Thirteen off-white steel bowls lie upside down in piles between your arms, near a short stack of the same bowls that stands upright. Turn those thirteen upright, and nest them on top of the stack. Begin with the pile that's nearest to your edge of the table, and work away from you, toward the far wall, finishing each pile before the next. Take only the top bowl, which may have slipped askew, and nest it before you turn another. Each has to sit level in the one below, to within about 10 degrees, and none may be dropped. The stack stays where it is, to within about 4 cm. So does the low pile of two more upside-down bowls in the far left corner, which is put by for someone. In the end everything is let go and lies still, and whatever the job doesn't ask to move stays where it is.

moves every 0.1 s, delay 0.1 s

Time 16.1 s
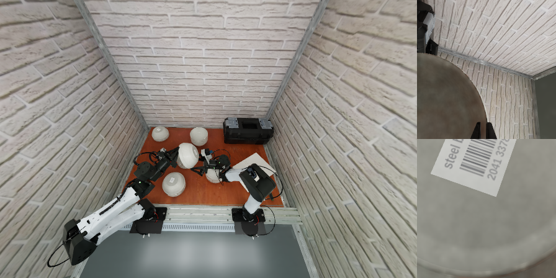C551 R475665338401489502499526597094 L462636347559484579458410513004

R515468502515506511500 L494469495510500498497
R534475517514519509500 L503466505514503511497
R554483534512532507500 L513466515517506526497
R568497556508553499500 L521472530521507539497
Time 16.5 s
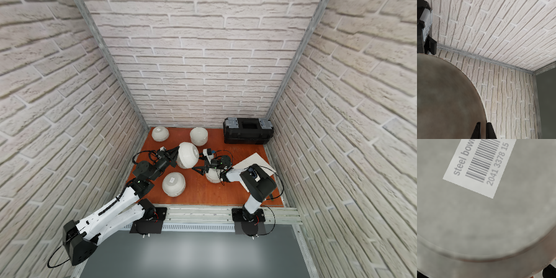C551 R482662342402483512509518598094 L465634349564488576469406512004

R570511568504566492500 L523474536525508545497
R565526563500568484500 L523481538527508547497
R564539557497566477500 L521485540528508548497
R549542541495551478500 L520492542528508549497
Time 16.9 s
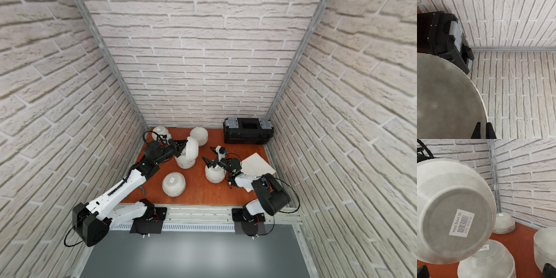C551 R501662359425487565564510576094 L474637363572514568517401502004

R534538526495536480500 L517498545528508550497
R521529514496522486500 L514503547527508550497
R514520506497513491500 L512507548527509551497
R510514502497508495500 L509512549526509551497
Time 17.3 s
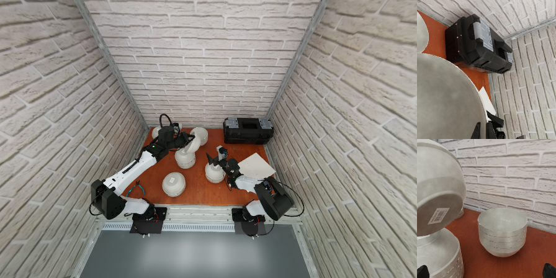C551 R508669366444498583583501556094 L482645377568539562560422483004

R507512500497505496500 L508517549526509552497
R505511498498503497500 L506525548523511551497
R504509497498502497500 L504532548521512552497
R503507497 L502532548518511547497
